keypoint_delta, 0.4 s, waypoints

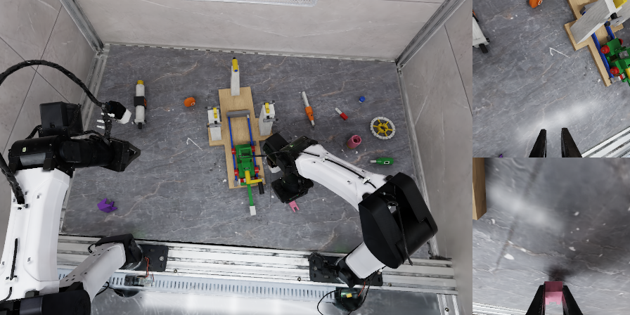R 175 802 165, 10 97 -22, 89 1 47, 17. L -251 631 243, 38 85 36, 91 -27 -32, 14. Camera 829, 1 94 34, 100 -1 0

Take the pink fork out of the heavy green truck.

R497510501514501510488500497 L500500500496501502504499499
